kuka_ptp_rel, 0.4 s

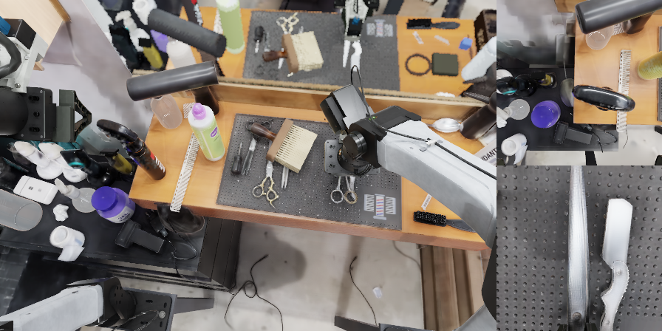R joints 32 110 78 -47 7 28, 346 -123 62, 22 -2 -97, 4 -100 3, 13. L joints 13 76 98 -84 5 11, 270 355 323, 49 2 -87, 1 -100 -1, 92. Camera 55 5 714, 38 12 -92, 13 -99 -7

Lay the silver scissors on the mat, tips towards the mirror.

R: PTP_REL {A1 3.13, A2 4.38, A3 3.99, A4 -1.16, A5 0.81, A6 3.29}
R: GRIP(0.0)
